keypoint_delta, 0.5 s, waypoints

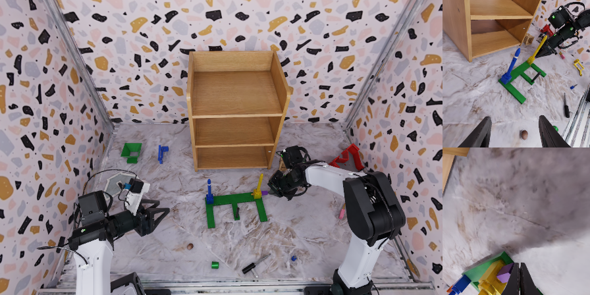R 208 852 492, -37 91 19, 71 41 -57, 0. L -168 690 342, 72 38 58, 69 -35 -63, 50. Camera 883, 1 77 64, 100 -2 0

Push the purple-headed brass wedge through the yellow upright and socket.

R488495502487492497487494498 L500500500503498497497501503
